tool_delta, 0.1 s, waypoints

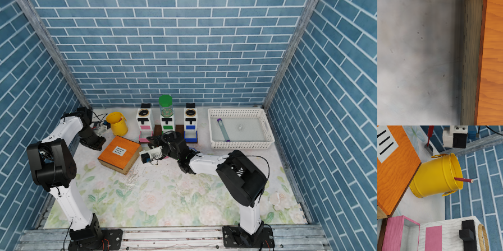R -176 699 482, -82 24 51, -1 -91 41, 37. L -449 791 502, 2 100 7, 92 1 -39, 0. Camera 867, 0 77 64, 100 0 0

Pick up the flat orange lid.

R541490522488512485499 L500500500499501501500
